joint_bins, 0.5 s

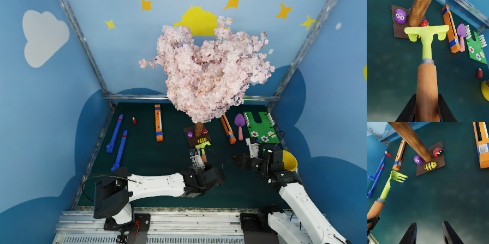R joints 10 48 30 -22 -29 19, 254 -196 153, 62 55 -56, 24 -81 -53, 33. L joints -73 93 62 -21 -42 -78, 218 -44 145, 78 -25 -57, 8 -87 49, 22. Camera -126 62 870, 64 0 -77, 1 -100 1

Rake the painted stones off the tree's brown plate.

107 148 126 142 157 59 94 136 184 192 71 120 152 0
